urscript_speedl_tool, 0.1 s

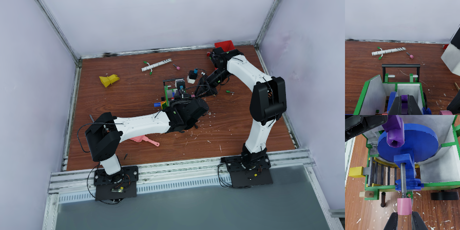R 99 780 508, -65 72 -25, -10 24 97, 14. L 14 721 485, -14 29 95, 99 0 14, 6. Camera 936, -2 89 46, 100 2 0

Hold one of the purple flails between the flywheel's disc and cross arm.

speedl(in_tool([0.004, -0.002, 0.003, 0.00, 0.00, 0.00]), a=5) # right
rq_move(255) # right
speedl(in_tool([0.000, 0.000, 0.000, 0.00, 0.00, 0.00]), a=5) # left
rq_move(255) # left
